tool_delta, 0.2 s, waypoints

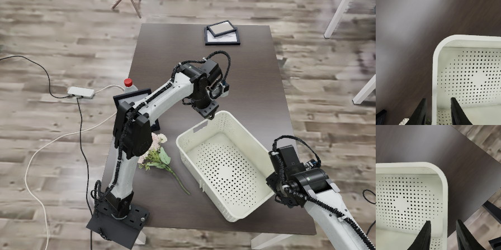R 285 750 255, 17 94 31, 59 16 -79, 32. L 72 753 542, 30 95 7, 60 -13 -79, 32. Camera 929, -1 84 55, 100 1 0

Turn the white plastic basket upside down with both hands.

R502498556498499501501 L515495555500504503501
